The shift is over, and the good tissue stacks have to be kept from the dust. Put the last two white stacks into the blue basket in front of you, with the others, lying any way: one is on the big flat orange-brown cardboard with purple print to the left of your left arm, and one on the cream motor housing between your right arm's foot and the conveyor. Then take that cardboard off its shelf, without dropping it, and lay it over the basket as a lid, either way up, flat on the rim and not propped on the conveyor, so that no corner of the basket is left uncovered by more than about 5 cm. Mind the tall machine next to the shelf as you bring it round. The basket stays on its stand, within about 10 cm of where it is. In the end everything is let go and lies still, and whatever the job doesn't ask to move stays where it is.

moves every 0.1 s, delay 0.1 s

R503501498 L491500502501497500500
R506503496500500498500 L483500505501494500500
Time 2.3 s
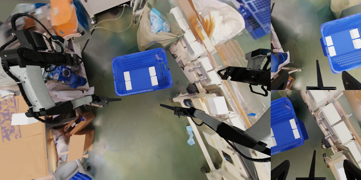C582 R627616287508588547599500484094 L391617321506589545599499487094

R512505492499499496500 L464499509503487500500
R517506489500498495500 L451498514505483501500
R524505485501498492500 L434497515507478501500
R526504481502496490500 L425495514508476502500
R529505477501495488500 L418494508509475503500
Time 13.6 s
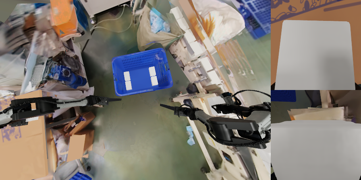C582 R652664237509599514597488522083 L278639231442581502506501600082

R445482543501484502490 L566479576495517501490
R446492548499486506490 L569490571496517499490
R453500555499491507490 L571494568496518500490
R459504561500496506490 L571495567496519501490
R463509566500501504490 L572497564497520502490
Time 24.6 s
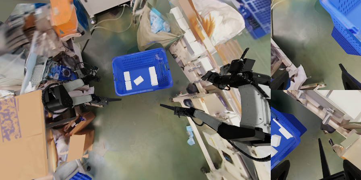C582 R630647281516596521581499442093 L379695319502585553585527454094

R554445449508516491500 L436496452505485504500
R551446449508516491500 L440494451506486505500
R544452455508514491500 L445492449507486508473
R537456461507512491500 L446489449508486510473
R525467472505507493500 L450487447509487513485
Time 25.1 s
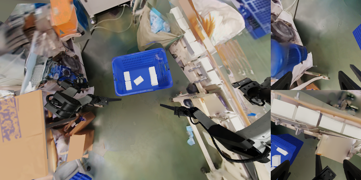C582 R654626261536590525560499420093 L346690299474578557591540487074

R517474480504504494500 L450483447510487516500
R508485490502500496500 L453479444509488520500
R503491496501498498500 L455476443508489523500
R500494500501497498500 L461474439507490525500
R500493500501498498500 L465474437505491526500
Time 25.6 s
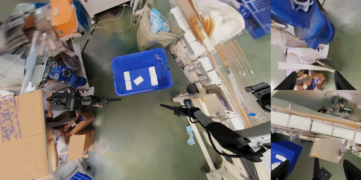C582 R660619254541587525554499416093 L322682269438561550576561520067

R501493500 L472473434502492527500
R501493500 L477470433500493529500
R501494500 L482466431496494531500
R501497499 L484461429493495532500
L488457427487496532500
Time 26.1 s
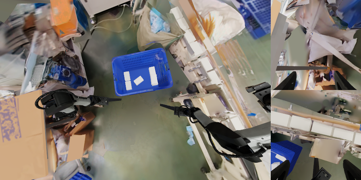C582 R660618254542587526555499417093 L314674237413538533548581534067

L490452424483497533500
L495452424478498531500
L500455425476498528500
L502461435476499523500
L503467444477499519500
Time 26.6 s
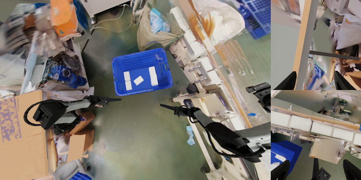C582 R660618254542587527555498417093 L312661207402513517516597520067

L496479463484501512500
L490489477490502507500
L490497489496502503500
L494503495
L497507497
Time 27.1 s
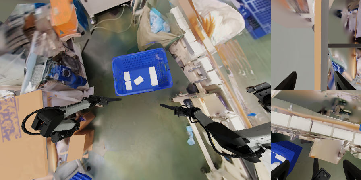C582 R660618254542587527555498417093 L310652194401501514501600500067

L497508498503501499500
L497509498503501499500
L497509498503501499500
L497507498503501499500
L498503499
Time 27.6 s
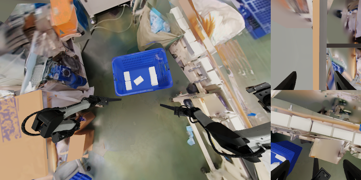C582 R660618254542587527555498417093 L310653193401501514501600500067

hold
hold
hold
hold
hold
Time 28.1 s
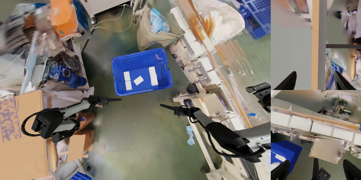C582 R660618254542587527555498417093 L310654193401501515501600502067

hold
L495499498
L490499496
L482499493
L477500490
L474503488502498499500
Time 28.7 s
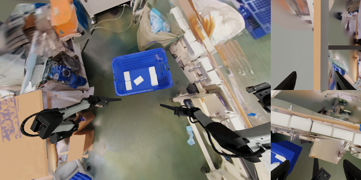C582 R660618254542587527555498417093 L305652193402500518499600499067

L474505486504497498500
L476507486505496497500
L478507487505495497500
L482507488505495497500
L485509488505495497500
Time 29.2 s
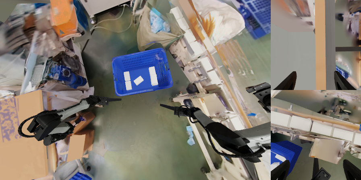C582 R660618254542587527555498417093 L295651191402499520498600498067

L491509489505495496500
L495508491504495497500
L498507493504495497479
L499507493503495497479
L499507494503496497489
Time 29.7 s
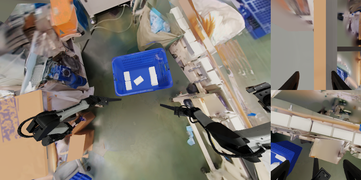C582 R660618254542587527555498417093 L293652190402499519499600499052

L500506494503496497500
L500505495503497498500
L500503497501498499500
L500502498500499499460
L501501499500499500460
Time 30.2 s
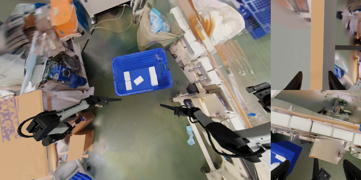C582 R660618254543586527555499417093 L292653188401501516501600502036

L501500500500500500476
L501499500501500500487
L501500500501500500487
L501500500501500500487
hold
L501500500
L506499502
L511499503
L518499506
L525498508
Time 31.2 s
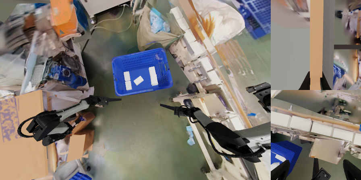C582 R660618254543586527555499417093 L293654189401501515501600500015

L531497509
L534497509
L533496509
L532496509
L529496509
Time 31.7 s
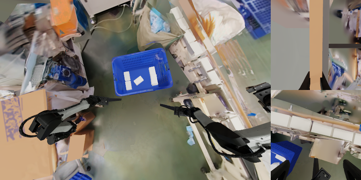C582 R660618254543586527555499417093 L303654190401501514501600500014

L526495509
L518495508
L512495507
L508495506
L507495506
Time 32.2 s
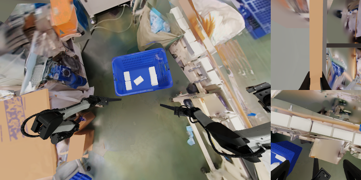C582 R660618254543586527555499417093 L308654191401501514501600500014

L507495506502502500540
L506496505502502500540
L503496504500502500540
L500498503498501500514
L499500502498501500507
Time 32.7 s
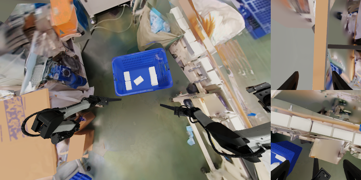C582 R660618254543586527555499417093 L310652192401501515501600504062

hold
hold
hold
hold
hold
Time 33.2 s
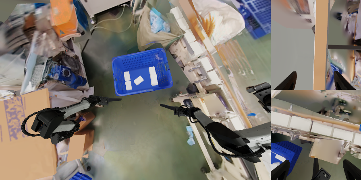C582 R660618254543586527555499417093 L310652192401501516501600503066

hold
hold
L493502497
L487502496
L478503493500498500500
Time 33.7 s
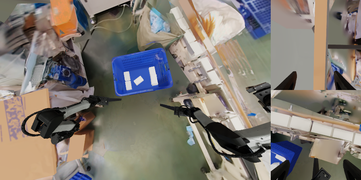C582 R660618254543586527555499417093 L310652193401501516501600502066

L471504489
L471505486500497500500
L474506484501496500500
L482505486501495500500
L489504489501496500500
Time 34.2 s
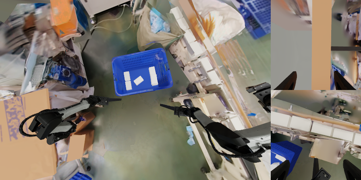C582 R660618254543586527555499417093 L301652192402501518501600501066

L493503491501496499484
L495503491501497500484
L495502492501497500492
L495501492
L496501494
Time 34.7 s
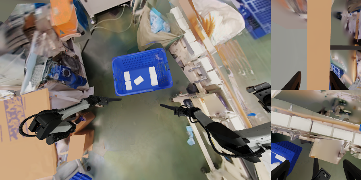C582 R660618254543586527555499417093 L300653191401501516501600502051

L497501496
L498501498500499500460
L498500499500500500460
L499498500500500500469
L500501503501501500484
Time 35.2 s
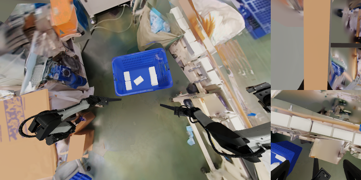C582 R660618254543586527555499417093 L299653189401501513501600501016

L500500504501502500485
L500500504501502500485
L500500504
L500500503
L500500503
L502495504
L504489504
L505478504501501501490
L506467505501501502490
L508452505500501504490
L509441505500502507490
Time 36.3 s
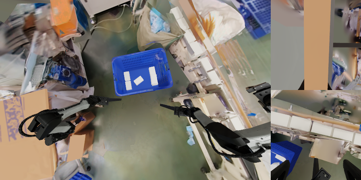C582 R660618254543586527555499417093 L299651189401501513501600502015

L512432505499502510490
L514424504497502513490
L516417505494502515490
L518411506491502517490
L521405507487501519490
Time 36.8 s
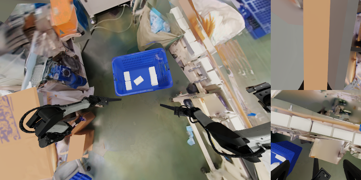C582 R660618254543586527555499417093 L301639190401497513498599513015

L522400508484501522490
L525397509481500524490
L527392511477499526490
L529391513473498527490
L530390516469498528490
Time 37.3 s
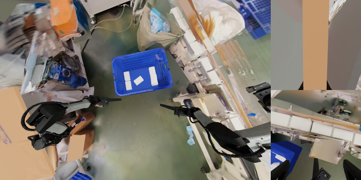C582 R660618254543586527555499417093 L304628189401490513494596527015

L529394517466496528490
L529398517463495528490
L527403517461493527490
L525408516460491527490
L524411515459490527490
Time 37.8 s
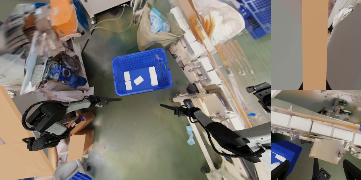C582 R660618254543586527555499417093 L307622190402486517493593535015

L523412513459489527490
L523414511459488527490
L522414510459488527490
L522418510461488526490
L520426511463488525490
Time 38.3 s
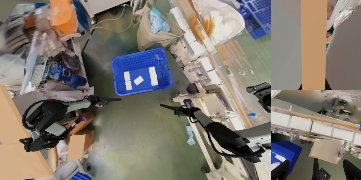C582 R660618254543586527555499417093 L308617190403484518490595530015

L517439512468489523490
L513455510474491520490
L509469506481493516490
L507479503487494513490
L506483503490495511490
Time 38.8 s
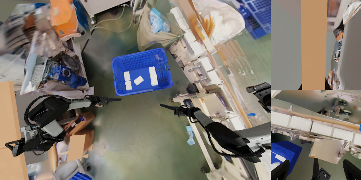C582 R660618254543586527555499417093 L311603192404476517477597508015

L506484504490496510490
L506485506490497510490
L506487508489498509490
L506488510488500508490
L506490513488501506490
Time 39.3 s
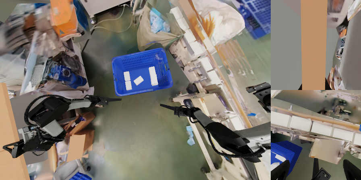C582 R660618254543586527555499417093 L311602189405472511473596509015

L506491514487502506490
L506491515487502505490
L506491515487502506490
L506490515487502506490
L506490515487502506490
L507489516486502506490
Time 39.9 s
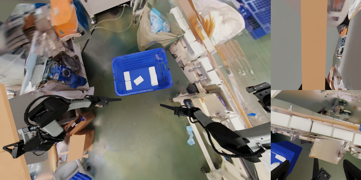C582 R660618254543586527555499417093 L311602189404472511473596510015

L508486516486502506490
L508484516485502507490
L507483515485501508490
L507482514485500508490
L507481513485499509490
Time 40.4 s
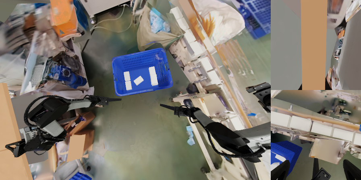C582 R660618254543586527555499417093 L311604190404474513476596511015

L508481511485499509490
L508481512485499509490
L510477516485498510490
L511473521484497511490
L515466529483494514490
L519456536482492517490
L525442547479489521490
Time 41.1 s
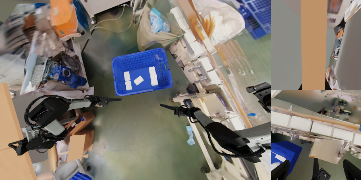C582 R660618254543586527555499417093 L311607192404475510476596514015

L529433554475488524490
L536429561473485527490
L541431563473484529490
L546437564476484531490
L548444562479484531490
